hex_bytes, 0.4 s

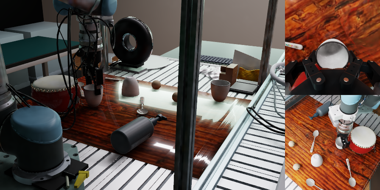R -187 446 1181, 0 100 0, 51 0 -86, 77. Camera 507, 0 37 93, 100 0 0

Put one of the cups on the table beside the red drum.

7FF7FE804800800800000
